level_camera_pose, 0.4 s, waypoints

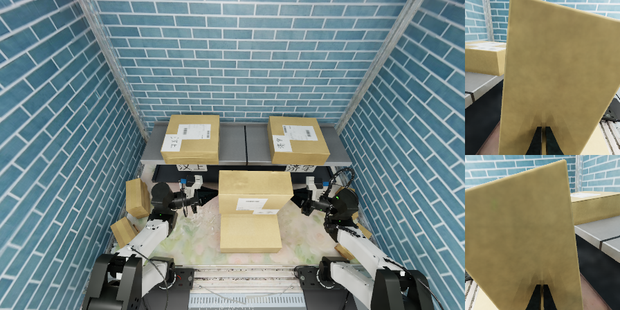R 216 629 341, -96 -3 30, 29 9 95, 2. L -51 626 339, 98 -3 19, 19 -7 -98, 3. Camera 881, 1 77 64, 100 -2 0
R554657335404497530529509595002 L487656335598497519519493402003

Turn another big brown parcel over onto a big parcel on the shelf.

R552655335404490527518551584003 L488655336597490521513451414004
